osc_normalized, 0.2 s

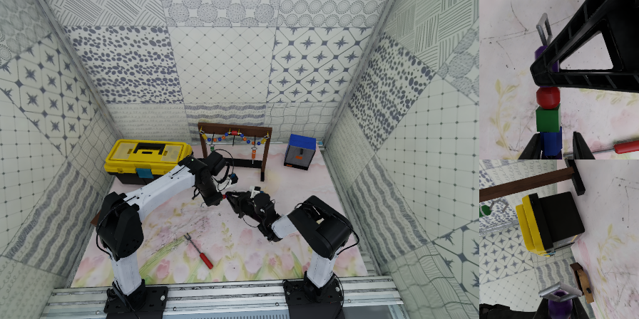R 337 -15 120, 64 74 -19, -29 0 -96, 16. L 309 41 138, 8 -19 -98, -89 -45 2, 28. Camera -97 -28 876, 64 -4 -77, -4 -100 2

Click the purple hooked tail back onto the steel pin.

[0.001, -0.001, 0.001, -0.003, 0.001, -0.010, 0.98, 0.001, 0.007, -0.001, 0.015, -0.006, -0.001, 0.38]
